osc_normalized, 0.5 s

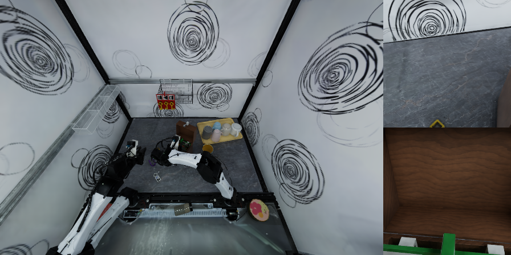R 327 16 190, 90 -36 -25, -38 -92 -3, 30. L 238 236 261, 92 -24 -30, -25 -97 0, 30. Camera -121 -57 892, 64 -1 -77, -1 -100 1

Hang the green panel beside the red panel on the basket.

[0.077, -0.033, -0.021, -0.002, -0.004, -0.007, 0.36, 0.002, -0.001, 0.003, 0.001, -0.003, -0.005, 0.36]
